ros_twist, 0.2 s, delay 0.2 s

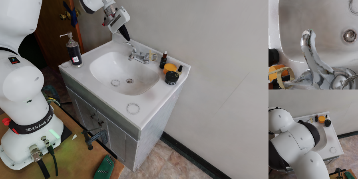R 642 82 107, 1 -69 -73, 14 72 -68, 2. Camera -39 -440 534, 58 38 -72, 59 -80 6

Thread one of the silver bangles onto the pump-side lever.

twist: {linear: {x: -0.002, y: -0.004, z: -0.005}, angular: {x: 0.00, y: -0.01, z: -0.01}}
gripper: {position: 0.000}
